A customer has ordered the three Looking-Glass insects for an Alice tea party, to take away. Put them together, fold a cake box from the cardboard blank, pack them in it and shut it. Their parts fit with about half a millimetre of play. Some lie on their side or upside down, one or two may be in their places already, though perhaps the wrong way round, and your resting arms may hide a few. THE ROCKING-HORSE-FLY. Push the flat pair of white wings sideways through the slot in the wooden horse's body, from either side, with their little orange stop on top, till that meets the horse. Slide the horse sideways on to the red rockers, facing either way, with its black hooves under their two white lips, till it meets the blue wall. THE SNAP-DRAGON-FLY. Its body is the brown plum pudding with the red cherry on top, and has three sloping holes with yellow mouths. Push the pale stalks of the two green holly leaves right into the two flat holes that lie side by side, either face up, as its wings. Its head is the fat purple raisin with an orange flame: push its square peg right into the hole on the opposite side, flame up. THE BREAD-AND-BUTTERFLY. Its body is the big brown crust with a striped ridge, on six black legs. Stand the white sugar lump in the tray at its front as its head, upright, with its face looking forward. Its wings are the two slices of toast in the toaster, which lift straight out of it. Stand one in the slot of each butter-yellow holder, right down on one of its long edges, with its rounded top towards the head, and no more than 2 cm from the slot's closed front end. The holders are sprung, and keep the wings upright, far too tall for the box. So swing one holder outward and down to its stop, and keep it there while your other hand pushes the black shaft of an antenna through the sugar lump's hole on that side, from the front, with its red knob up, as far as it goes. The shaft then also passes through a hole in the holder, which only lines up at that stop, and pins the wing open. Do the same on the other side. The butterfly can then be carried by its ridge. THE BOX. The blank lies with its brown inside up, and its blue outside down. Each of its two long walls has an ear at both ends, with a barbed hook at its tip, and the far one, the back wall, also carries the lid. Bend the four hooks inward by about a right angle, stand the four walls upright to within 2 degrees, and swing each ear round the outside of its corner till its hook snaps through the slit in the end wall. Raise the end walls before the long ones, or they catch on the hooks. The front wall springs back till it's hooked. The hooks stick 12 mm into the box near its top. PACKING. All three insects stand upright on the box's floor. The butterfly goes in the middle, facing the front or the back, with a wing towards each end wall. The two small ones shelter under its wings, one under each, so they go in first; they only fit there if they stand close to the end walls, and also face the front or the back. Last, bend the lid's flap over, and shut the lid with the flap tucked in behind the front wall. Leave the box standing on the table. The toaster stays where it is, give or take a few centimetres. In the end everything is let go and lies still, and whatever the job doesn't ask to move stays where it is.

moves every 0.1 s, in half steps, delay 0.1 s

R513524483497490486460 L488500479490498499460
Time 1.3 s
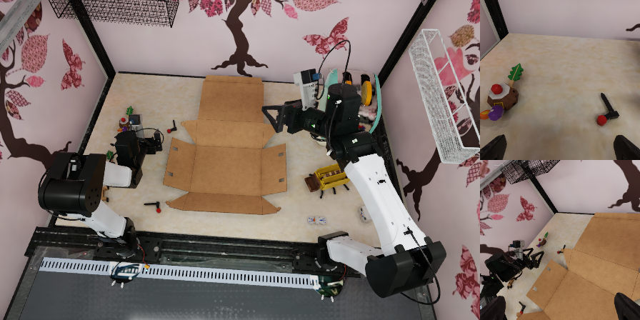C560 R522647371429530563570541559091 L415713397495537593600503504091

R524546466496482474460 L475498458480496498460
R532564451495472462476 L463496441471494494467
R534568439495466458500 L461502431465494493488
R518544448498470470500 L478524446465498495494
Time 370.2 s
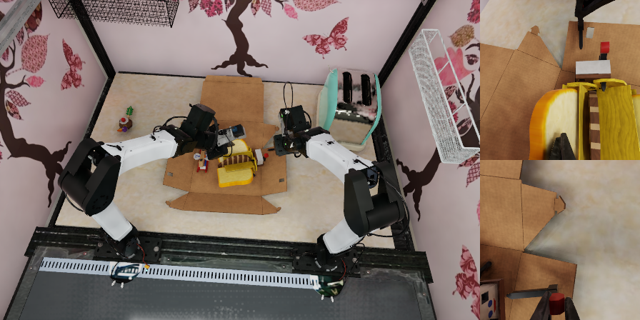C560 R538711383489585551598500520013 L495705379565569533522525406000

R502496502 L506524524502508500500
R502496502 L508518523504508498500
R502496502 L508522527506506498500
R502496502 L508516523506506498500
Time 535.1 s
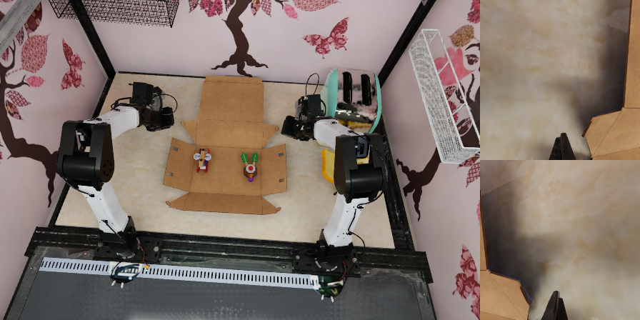C560 R543720405468579552591540495000 L439718410534580549592462500000

R492500501 L516520503502508494500
L516522501500508494500
L516522501500508494500
L516520501500508494500
L516520501502508494500
L516520503500508494500
L516522501500508494500
L516522501500508494500
L516522501500508494500
L516520501500508494500
L516520501500508494500
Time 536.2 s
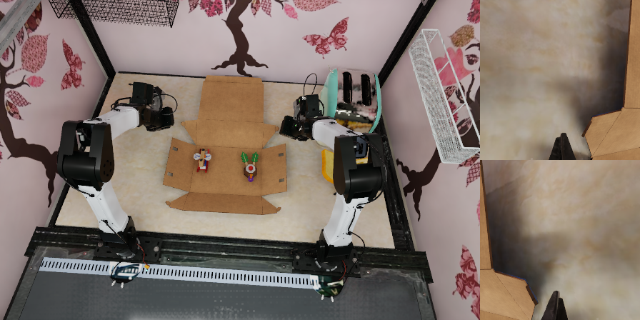C560 R542720405468579552591541495000 L439718411534580549592462500000

L516518501502508494500
L514514503502508494500
L514514501502508494500
L514514501502508496500
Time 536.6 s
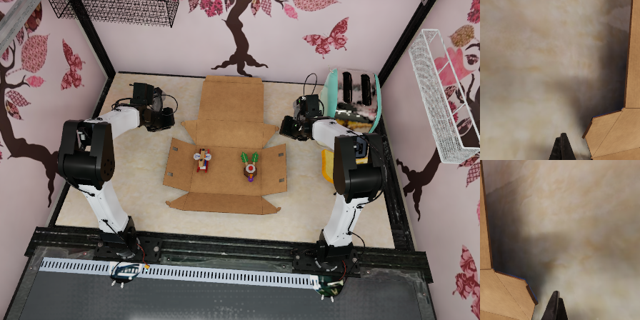C560 R542720405468579552591541495000 L439718411535580548592461499000

L512514501502506496500
L512514501502506496500
L512514501502506496500
L512514501502506496500
L512514501502506496500
L510514499500506496500
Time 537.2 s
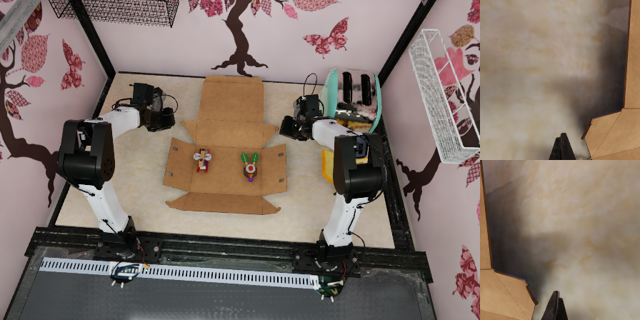C560 R542720405468579552591541495000 L439719411535580549592460499000

L510510501500506496500
L510510499500506498500
L508508501
L508506501
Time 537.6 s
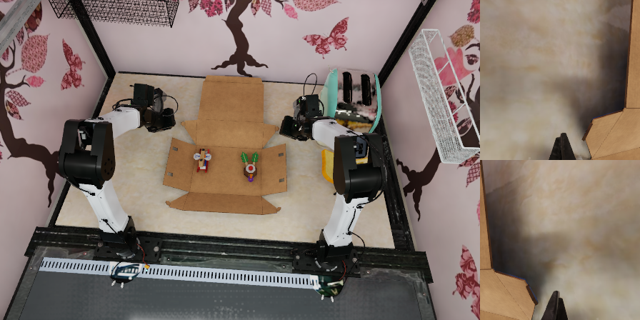C560 R542720405468579552591541495000 L440719411536580548592460498000

L508508501
L508506501
L508506501
L508506501
L508506501
L508506501
L508506501
L506502502
L504498502
L502498502
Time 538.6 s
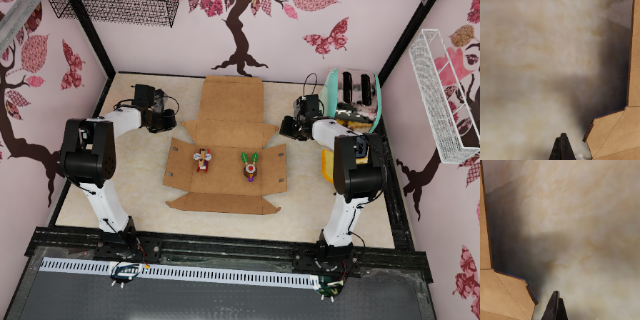C560 R542720405468579552591541495000 L440720410537580547591460497000

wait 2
R490500501 L512502503
R482500501 L522504502
R480496502 L524502500
R482490501 L520496498
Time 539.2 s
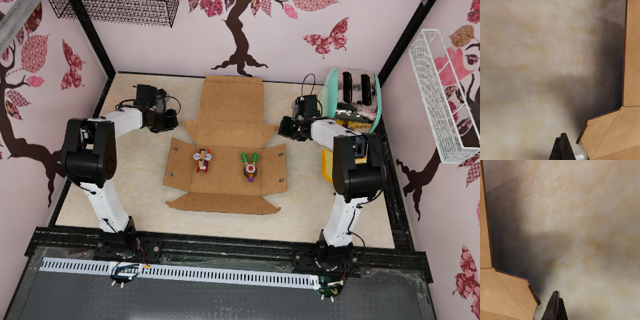C560 R540720405468579552591540495000 L443720410538580547591460495000

R488484503 L510492499
R490482503 L506490500500494500500
R488482505 L508490499500494500500
R484482505 L510490499502494500500
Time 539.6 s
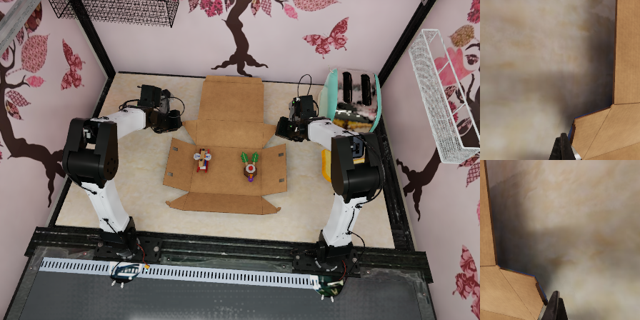C560 R538721404468580551592540495000 L446720410539580546591459494000

R484482505 L508490501502494500500
R486482507 L506490502502494500500
R489480509 L506490502502494500500
R489480509 L506490504502494500500
